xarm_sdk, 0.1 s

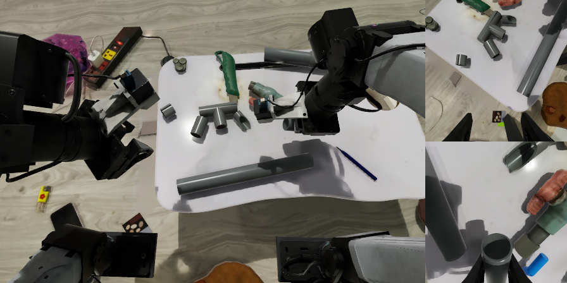R 270 -172 73, 4 8 -100, 100 4 4, 27. L 193 138 166, 30 -39 -87, -76 -65 3, 57. Camera 53 -3 556, 34 3 -94, 3 -100 -2
right.set_servo_cartesian([270.1, -171.9, 72.5, 177.7, -4.7, 92.3])
right.set_gripper_position(242)
left.set_servo_cartesian([193.0, 138.4, 165.7, 177.8, -29.4, -48.0])
left.set_gripper_position(511)

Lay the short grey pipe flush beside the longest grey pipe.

right.set_servo_cartesian([248.5, -161.7, 66.4, 187.2, 4.6, 98.2])
right.set_gripper_position(0)
left.set_servo_cartesian([182.3, 108.0, 143.0, 179.0, -33.2, -58.9])
left.set_gripper_position(505)
